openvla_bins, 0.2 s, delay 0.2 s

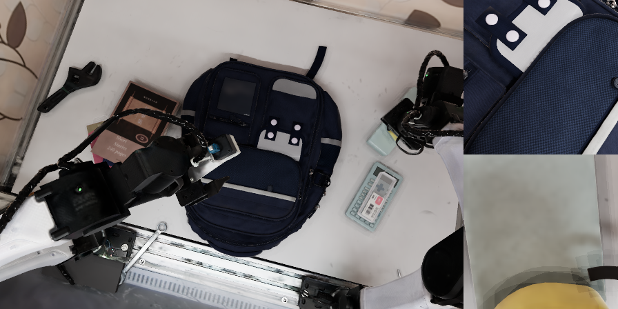R 411 -72 728, 24 -7 97, 67 73 -12, 51. L -30 17 557, 63 -16 76, 41 90 -15, 65. Camera 749, 0 -17 -99

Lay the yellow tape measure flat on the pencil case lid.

128 128 128 128 128 128 129 128 128 128 128 128 128 177
